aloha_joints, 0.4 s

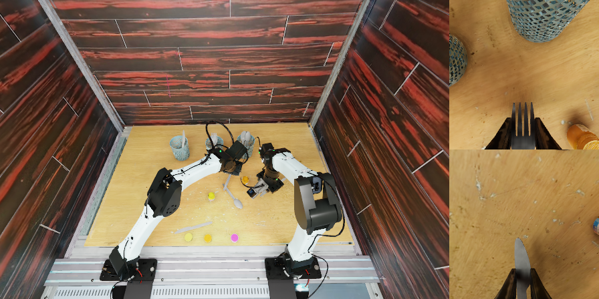R joints 11 101 69 -58 0 -113, 302 -246 60, -2 -1 -100, 83 56 -2, 15. L joints -47 142 124 -46 -13 -23, 426 -95 48, 45 -15 -88, -35 -94 -1, 24. Camera -114 -63 881, 62 1 -78, -1 -100 -1
[-0.816, 2.480, 2.171, -0.811, -0.224, -0.408, 0.27, 0.186, 1.758, 1.202, -1.021, 0.003, -1.971, 0.16]

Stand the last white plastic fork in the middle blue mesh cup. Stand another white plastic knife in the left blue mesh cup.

[-0.816, 2.449, 2.169, -0.827, -0.224, -0.408, 0.22, 0.183, 1.731, 1.216, -1.050, 0.001, -1.971, 0.11]
